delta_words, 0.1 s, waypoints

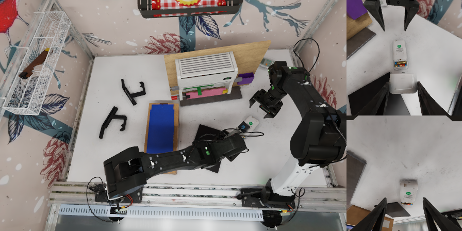R 314 782 344, -15 99 -7, 72 6 -70, 69. L 190 757 205, 58 69 44, 64 -5 -77, 54. Camera 853, -7 92 39, 100 8 0

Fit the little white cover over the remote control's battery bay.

R left 2 down 11 near 17 tipnear 5 cw 1 close 1 L right 3 down 13 away 3 ccw 6 tipleft 3 close 4
